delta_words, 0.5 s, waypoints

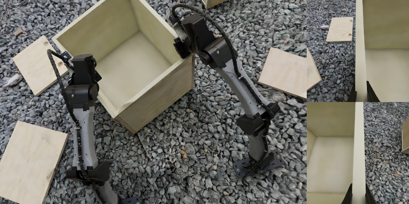R -17 833 515, -46 66 59, 78 -1 62, 16. L -380 849 404, -46 67 58, 78 0 63, 13. Camera 1191, -12 94 32, 99 13 0

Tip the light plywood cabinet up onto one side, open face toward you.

R right 31 down 12 near 41 tipnear 3 tipright 2 close 16 L right 26 up 38 near 32 tipaway 5 cw 1 tipleft 2 close 13
